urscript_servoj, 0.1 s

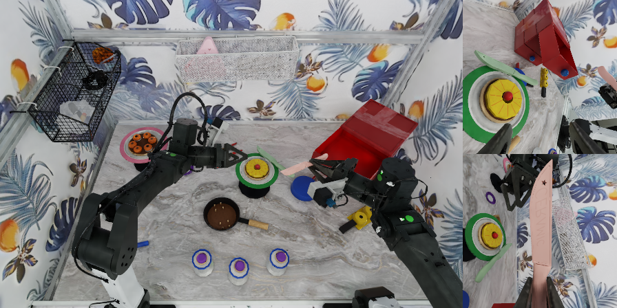R joints 8 54 46 -3 -39 -80, 298 -159 310, 67 73 -15, 31 -9 95, 15. L joints -18 100 73 -5 56 -28, 385 26 228, 18 -94 -30, -51 -35 78, 62. Camera -116 58 874, 62 -1 -78, -1 -100 1
servoj([0.1343, 0.9348, 0.7991, -0.0585, -0.6886, -1.4004]) # right
rq_move(214) # right
servoj([-0.3186, 1.7448, 1.2826, -0.0947, 0.9842, -0.4875]) # left
rq_move(85) # left

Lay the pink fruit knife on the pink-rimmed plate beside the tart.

servoj([0.1459, 0.9730, 0.7509, 0.0824, -0.7793, -1.5012]) # right
rq_move(255) # right
servoj([-0.3587, 1.6361, 1.1488, 0.1038, 1.0057, -0.7895]) # left
rq_move(83) # left
